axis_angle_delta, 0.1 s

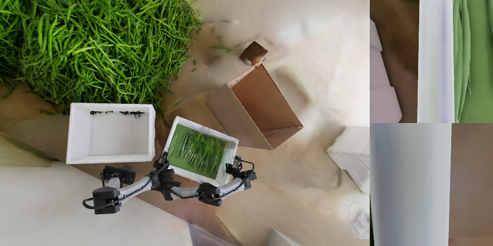R 270 -606 213, 27 5 -96, -7 -100 -7, 22. L 209 -95 224, 54 -2 -84, -7 -100 -2, 22. Camera 362 -82 1232, 14 -10 -99, 25 -96 13

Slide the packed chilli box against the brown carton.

right position: -1.0 -0.3 1.6; rotation: 0.00 0.00 -1.00 8.3; gripper: 0.0
left position: 3.4 -0.2 1.0; rotation: 0.01 0.04 -1.00 4.4; gripper: 0.0
